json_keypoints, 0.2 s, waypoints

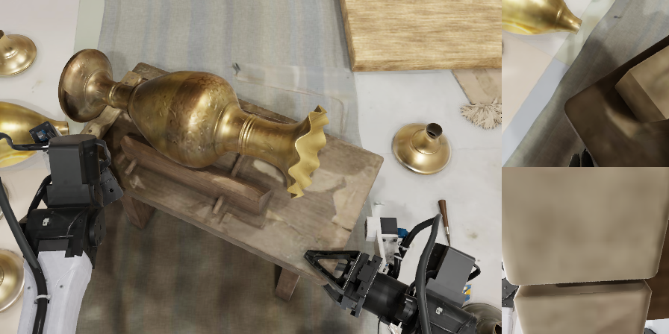R 218 -116 245, 51 85 -14, -8 -12 -99, 33. L 361 244 223, 63 26 -73, 50 -86 12, 0. Camera 4 -3 970, 45 -3 -89, -1 -100 3
{"right": {"points": [156.7, -218.3, 261.6, 219.7, -113.2, 271.0, 215.5, -119.5, 218.4]}, "left": {"points": [285.8, 212.4, 310.6, 366.1, 235.3, 223.8, 356.1, 252.4, 221.4]}}

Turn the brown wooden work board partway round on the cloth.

{"right": {"points": [155.2, -218.5, 265.7, 216.3, -114.8, 262.2, 214.8, -116.5, 242.3]}, "left": {"points": [288.7, 211.0, 315.4, 371.2, 231.0, 230.0, 361.6, 248.2, 227.0]}}
